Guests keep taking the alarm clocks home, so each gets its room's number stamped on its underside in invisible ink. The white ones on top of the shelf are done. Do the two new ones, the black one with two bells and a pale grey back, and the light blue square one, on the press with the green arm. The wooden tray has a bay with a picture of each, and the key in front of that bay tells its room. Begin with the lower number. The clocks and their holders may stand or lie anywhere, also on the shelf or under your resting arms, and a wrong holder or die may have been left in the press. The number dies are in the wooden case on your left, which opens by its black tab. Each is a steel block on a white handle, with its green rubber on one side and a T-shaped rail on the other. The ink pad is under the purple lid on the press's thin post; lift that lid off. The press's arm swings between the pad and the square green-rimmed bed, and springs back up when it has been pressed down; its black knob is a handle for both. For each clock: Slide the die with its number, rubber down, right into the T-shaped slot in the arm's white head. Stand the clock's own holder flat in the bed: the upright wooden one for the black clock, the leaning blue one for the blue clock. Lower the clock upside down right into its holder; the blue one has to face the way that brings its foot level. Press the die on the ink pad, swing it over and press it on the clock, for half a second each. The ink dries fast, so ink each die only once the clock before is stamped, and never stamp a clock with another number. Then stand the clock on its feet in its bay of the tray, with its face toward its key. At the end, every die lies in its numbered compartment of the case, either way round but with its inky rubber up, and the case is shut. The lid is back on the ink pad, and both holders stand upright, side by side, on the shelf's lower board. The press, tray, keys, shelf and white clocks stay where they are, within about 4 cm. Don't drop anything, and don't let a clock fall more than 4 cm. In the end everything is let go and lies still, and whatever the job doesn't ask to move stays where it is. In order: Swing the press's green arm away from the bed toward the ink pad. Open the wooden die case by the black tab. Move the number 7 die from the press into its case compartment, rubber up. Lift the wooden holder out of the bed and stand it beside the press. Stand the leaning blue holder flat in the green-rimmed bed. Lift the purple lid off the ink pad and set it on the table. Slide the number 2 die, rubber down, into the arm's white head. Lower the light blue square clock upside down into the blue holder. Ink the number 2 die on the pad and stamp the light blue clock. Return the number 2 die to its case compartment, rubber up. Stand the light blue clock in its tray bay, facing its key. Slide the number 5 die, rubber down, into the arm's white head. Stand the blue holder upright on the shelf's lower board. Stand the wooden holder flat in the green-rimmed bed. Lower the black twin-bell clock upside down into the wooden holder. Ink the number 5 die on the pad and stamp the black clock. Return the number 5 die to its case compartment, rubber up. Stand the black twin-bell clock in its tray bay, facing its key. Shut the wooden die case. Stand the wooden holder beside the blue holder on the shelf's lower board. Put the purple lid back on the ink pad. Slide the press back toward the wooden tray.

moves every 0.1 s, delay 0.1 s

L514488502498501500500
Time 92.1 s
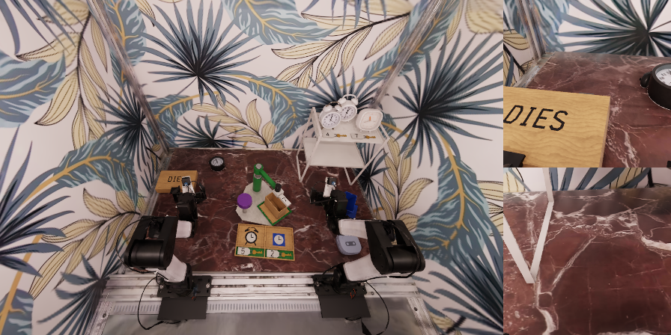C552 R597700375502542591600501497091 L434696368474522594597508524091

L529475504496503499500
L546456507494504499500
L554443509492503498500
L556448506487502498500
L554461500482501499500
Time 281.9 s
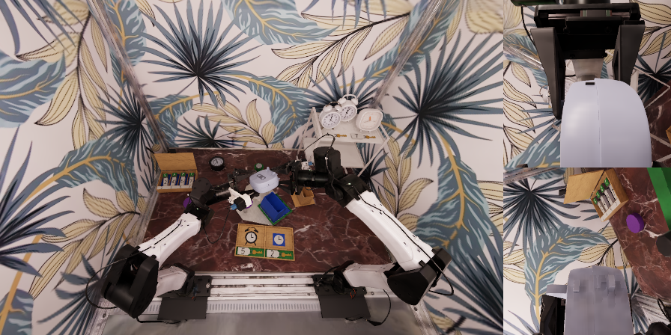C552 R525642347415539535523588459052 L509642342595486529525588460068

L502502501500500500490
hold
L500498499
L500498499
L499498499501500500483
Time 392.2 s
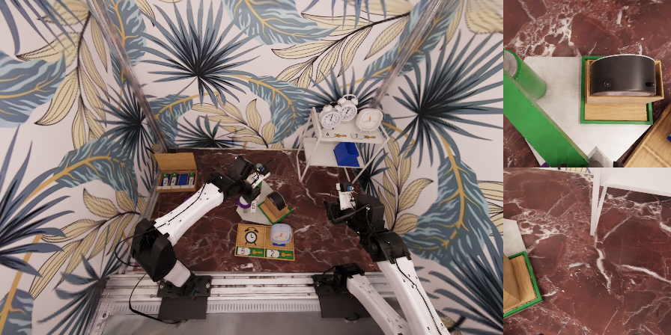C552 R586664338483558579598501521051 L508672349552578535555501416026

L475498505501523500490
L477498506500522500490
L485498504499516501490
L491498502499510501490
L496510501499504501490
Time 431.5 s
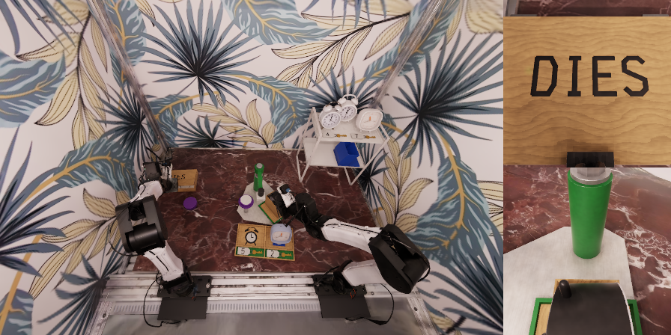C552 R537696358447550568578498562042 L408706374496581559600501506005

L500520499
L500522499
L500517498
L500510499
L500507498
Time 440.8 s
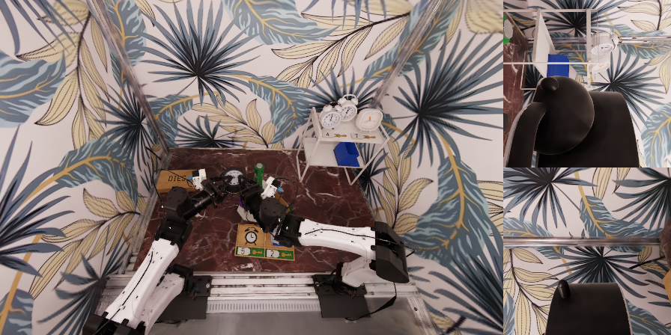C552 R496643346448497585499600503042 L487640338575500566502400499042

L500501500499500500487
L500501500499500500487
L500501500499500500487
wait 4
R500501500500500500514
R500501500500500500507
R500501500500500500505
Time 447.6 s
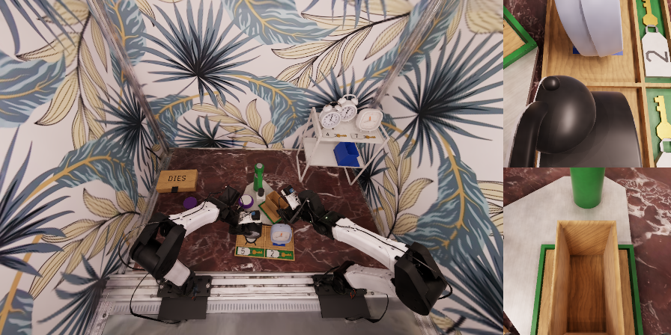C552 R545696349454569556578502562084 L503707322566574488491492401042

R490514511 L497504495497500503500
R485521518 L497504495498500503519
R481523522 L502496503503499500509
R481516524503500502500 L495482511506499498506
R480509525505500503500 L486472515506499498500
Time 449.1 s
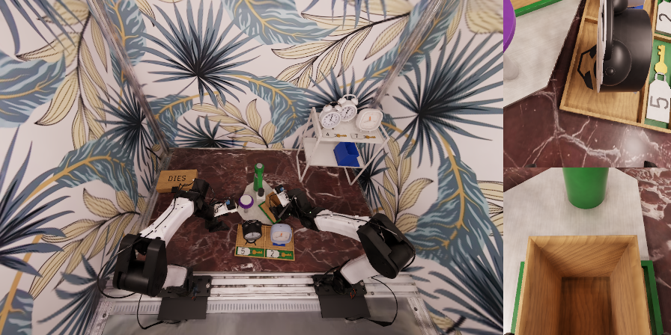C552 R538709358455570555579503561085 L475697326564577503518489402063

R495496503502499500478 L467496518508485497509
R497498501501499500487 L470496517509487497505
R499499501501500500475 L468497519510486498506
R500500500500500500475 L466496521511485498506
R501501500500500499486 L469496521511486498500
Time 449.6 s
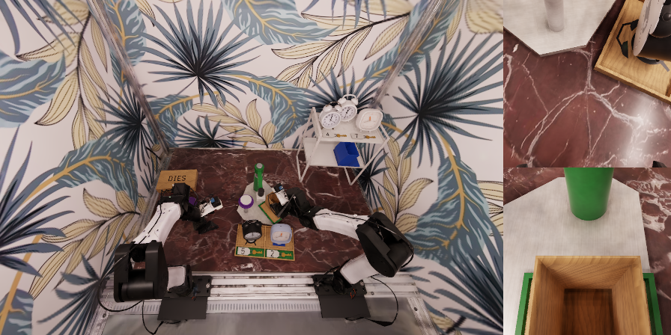C552 R537707359454569556578502562053 L460700329563576519540490409077

R500501500500500500486 L466496522511486499506
R500501500500500500486 L464496522511485499506
L467496521511486499500
L465497521511485500500
L463498522510485500500
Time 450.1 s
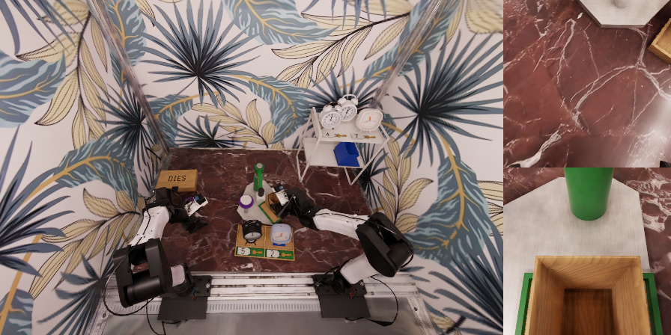C552 R537707359454569556578502562053 L448702332557574536558494419082

L465497521510486500500
L462498523509484500505
L461500523509483500505
L463499521508484500500
L463499521508484500500
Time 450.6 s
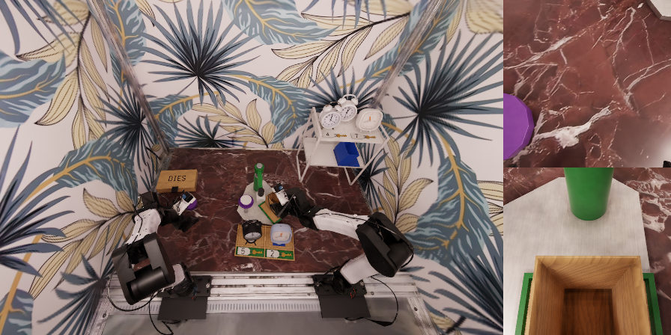C552 R537707359454569556578502562053 L434704337548572550574497433086

L466498521508485500500
L467498520508486500500
L471497518508488501500
L479498519507491501500
L486500520507494501500
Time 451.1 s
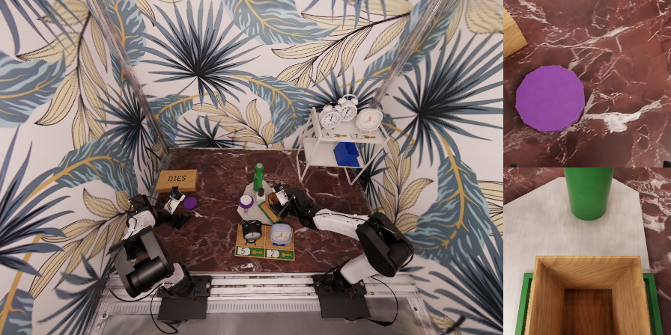C552 R537707359454569556578502562053 L426706340541570558583498444086

L489501519506495501500
L491501518506496502500
L491499517506496502500
L492499517506496502500
L491500517505496503500
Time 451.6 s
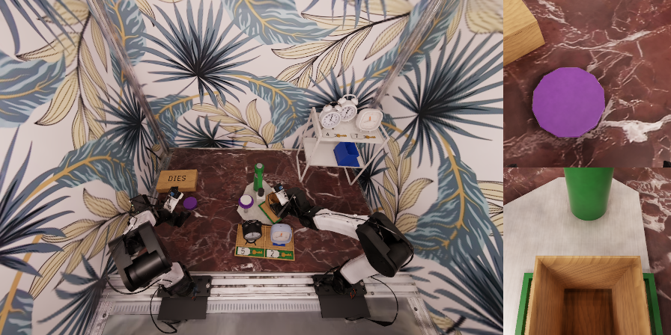C552 R537707359454569556578502562053 L425709343540569561585497448086

L492500516505497503500
L491498514505497503500
L491497511505497504500
L491496509504498504500
L492496508504498504500
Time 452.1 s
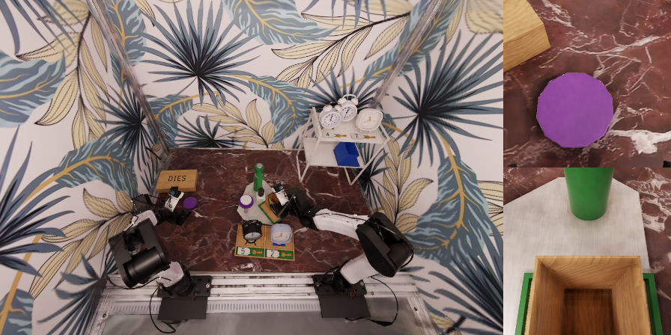C552 R537707359454569556578502562053 L425710345539568562586497449086

L492495508504498504500
L492495508504498504500
L493496507503499503500
L495497505502499503500
L496497503
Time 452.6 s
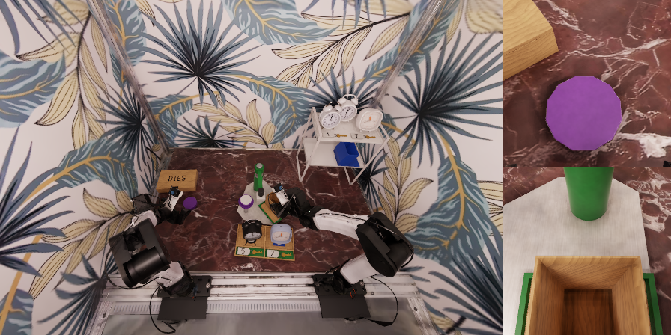C552 R537707359454569556578502562053 L423709346537567564587501450086

L497498502
L499498502
L499498502
L500498501
L500498501
L500498501
L500498501
L499498501
L499498501
L500498501
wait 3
R500489499 L504506507
R500476499 L508513514
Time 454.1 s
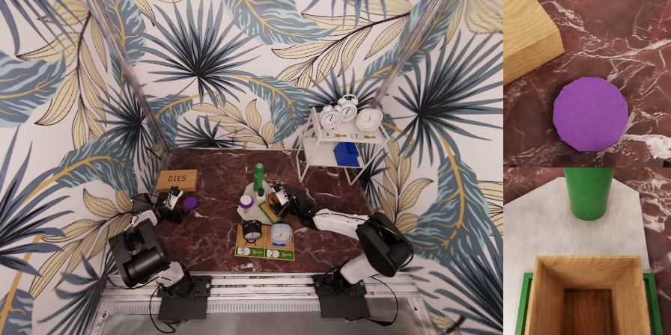C552 R537707359454569556578502562053 L423709347536568564587502450086

R501463499 L511521520
R501451499 L510528521499500499500
R514451503501504501490 L507527519
R528460505500508500490 L505523517
R532475503498509499490 L503516513
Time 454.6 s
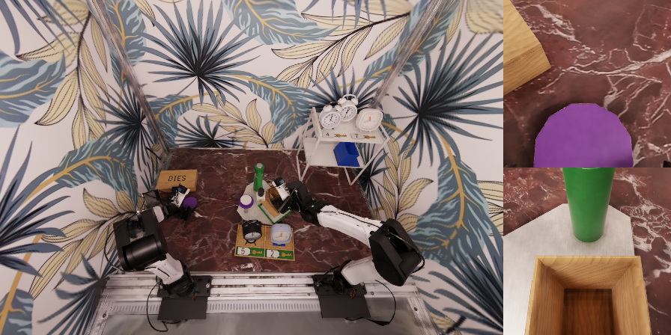C552 R537694361454567558579502561053 L428716354538568563585500448086

R540485506497512499490 L502513511
R543486508498513500490 L501513509
R544484510500514501490 L502514507
R546485512501515502490 L501512504
R546490511501515502490 L500509502
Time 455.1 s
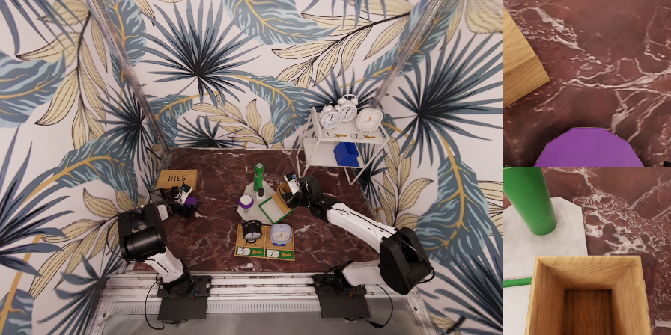C552 R554692366466570563588501547053 L430719358537567564586502448086

R546495510501515502490 L499507501
R546502508500515502490 L499508500
R545507507500515502490 L499508499
R543508509501514503490 L500508498
R540512510502514503490 L500507498499499500483
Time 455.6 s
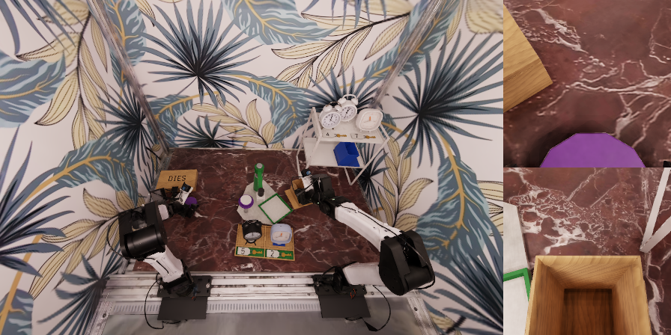C552 R572695370478571567595501530053 L429720359537567564586502449083

R536516510502512503490 L500504498500499500483
R531518509502511502490 L501504498500500500490
R520509506502508502490 L501504497
R512507505503505503490 L502504496499500499482
R508507504504504503490 L501502497499500499482
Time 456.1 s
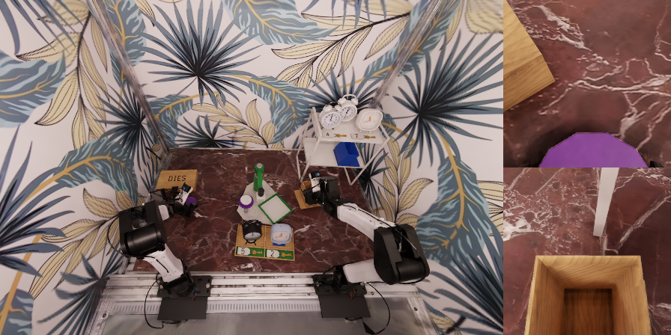C552 R581702373485571569598501521053 L429721359536567565586502450066

R509511503503504503490 L501501498499500499487
R509511501502504502490 L501501497499500499487
R507507502502503503490 L501501497499500499487
R506504502503503503490 L501501498
R505504501502503503490 L501501497
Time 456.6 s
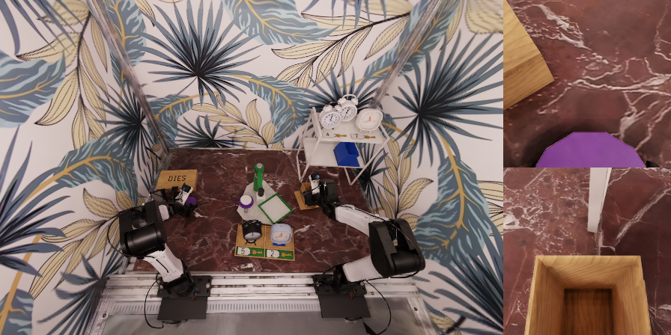C552 R582707373486571569598501519053 L429721359536567565586502450066

R504503500502502502490 L501501498
R504503500501502502490 L501501498
R504504500501502502490 L502501498
R504504499501502502490 L502501498
R504502498501502502490 L502501498
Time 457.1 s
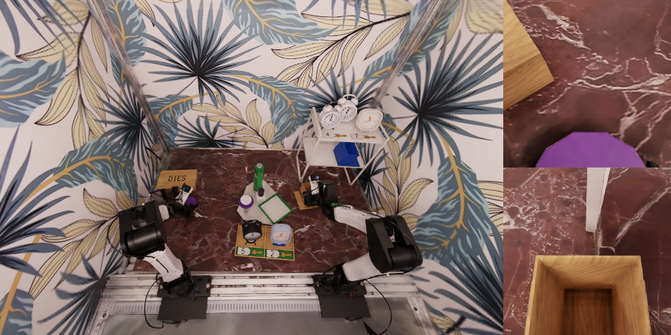C552 R582709374486570570598501519053 L429721359536567565586502450066

R505502497 L501501498
R505501496 L501501498
R505501496 L501501498
R505501496 L501501498
R504501496 L501501498
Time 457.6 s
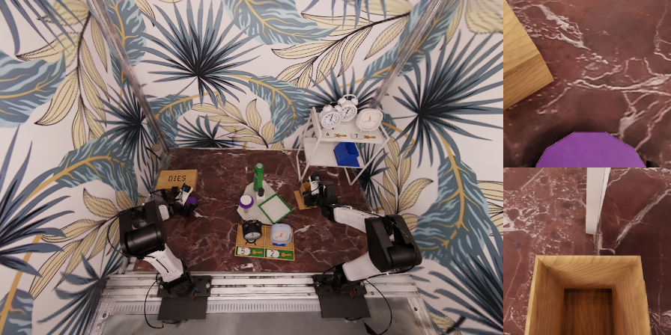C552 R582709374485569571598502519053 L429721359536567565586502449066

R504501497 L501501498
R503501497 L502501498
R503501497 L501501498
R501501497
R500501497
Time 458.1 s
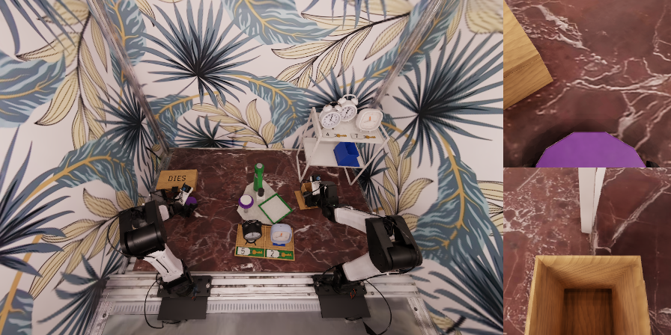C552 R583709374486569571598502518053 L429721359537567565586502449066

R499501498
hold
hold
hold
R499501499499500500514 L502486499500501501490
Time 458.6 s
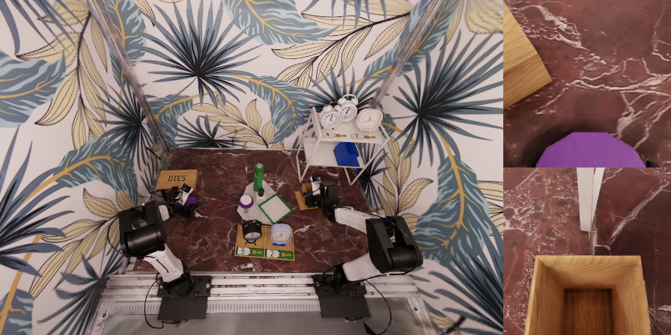C552 R583710373486569571598502518053 L430721359537566565586502449066

R499500499499500500505 L504471498
L503471500
R499498502501500500515 L511467501503505502490
R500496504502500500519 L519465503505509503490
R500496504502500500511 L527461502507512503490
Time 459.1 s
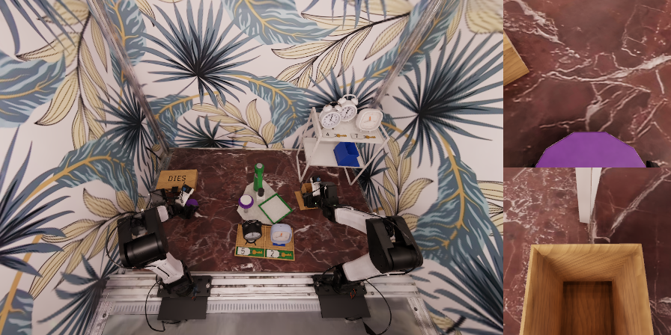C552 R584711372486571569599503517076 L435716352541570558585494447066

R500498499506500500500 L530456502509513503490
R500500494510499501500 L531455502510514503490
R501503489512500501500 L532457501509515503490
R500500494510500501500 L522464506509511502490
R499495498513499501500 L522463506510511502490
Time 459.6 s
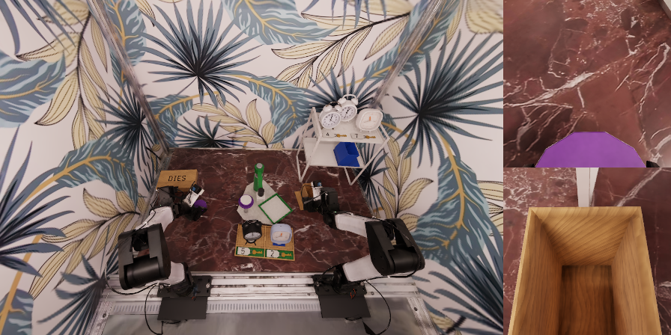C552 R585714367486568572599502517076 L448707347550571550575494434066

R500493498517500502500 L525462505510512502490
R501498491518500502500 L532456503511514502490
R500496495515500501500 L523460508512511502490
R499493499515500502500 L523460507511510501490
R499493500517499502500 L526461505510511501490
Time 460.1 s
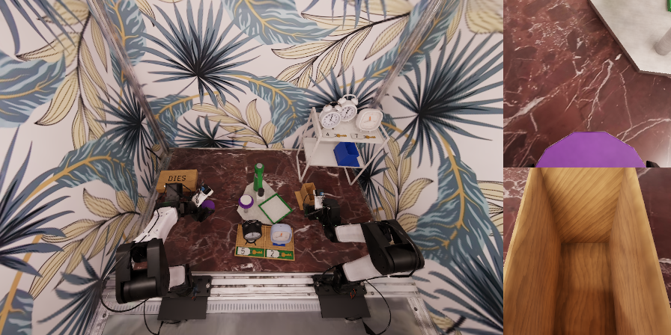C552 R585715363486555582599501516076 L458700343556571543565494424066

R499499493516499502500 L534456503510514501490
R499499495513499501500 L525460507511510500490
R498492505512499501500 L524461506511509500490
R497488513511499501500 L527462504510509500490
R497494512508499500500 L535457503511512500490
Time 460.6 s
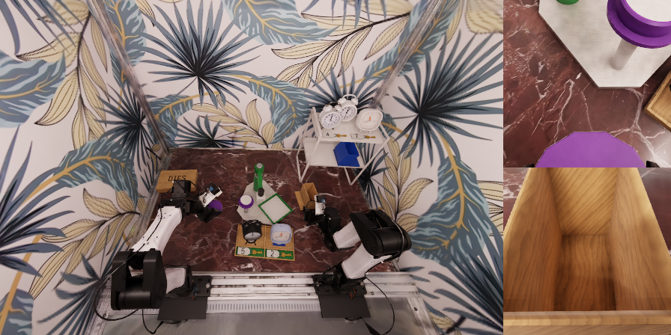C552 R586717361485548586599501517076 L469693339562571534554493416066

R498497509506499500500 L539457508512511499490
R498496508505499500500 L540461512511508499490
R498494506504499500500 L531468515510505499490
R498494505504499500500 L529475523510501500490
R498496504 L527482531509498500490
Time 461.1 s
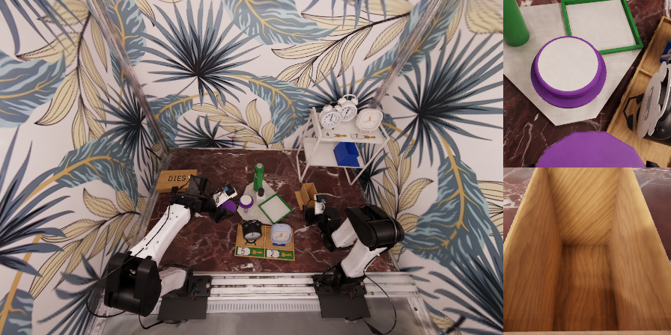C552 R585717362485546588599501517076 L484687336567570525541494409066

R498496504503499500481 L529487535510497500490
R499498503502500500481 L528486537512497498490
R499499502501500499489 L521481536514496498490
R499500501500500499480 L519478537514496497490
R499501500499500499481 L518477536515497497490
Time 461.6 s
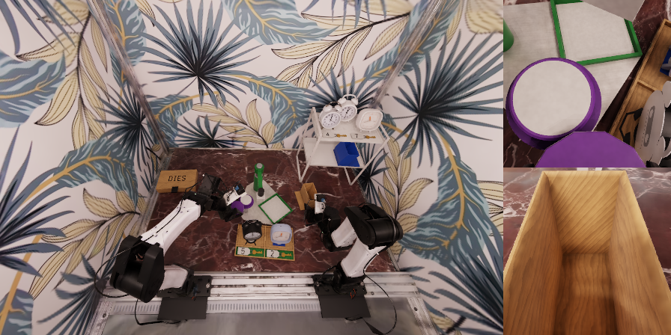C552 R585716363484543589599501517053 L490691338565573522541490409066

R499501500499500499486 L520476538516498496490
R499502500499500500486 L521476540518498496490
R500502499499500500486 L520476539518498496490
L521478540518498496490
L521479540518498495490
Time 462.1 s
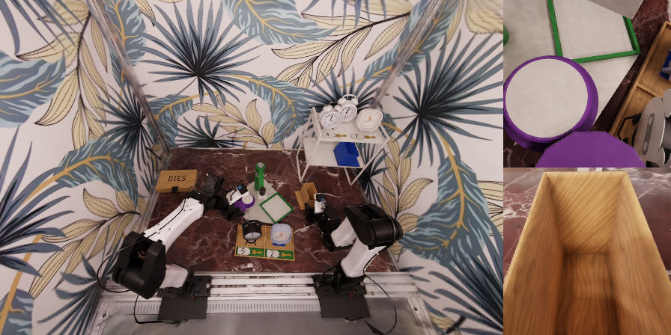C552 R585716363485543589599501517053 L493691338564574521542490410066

L521480540518498495490
L520481539517498496490
L517481537517498496490
L515480536516498496490
L513481535516498496490
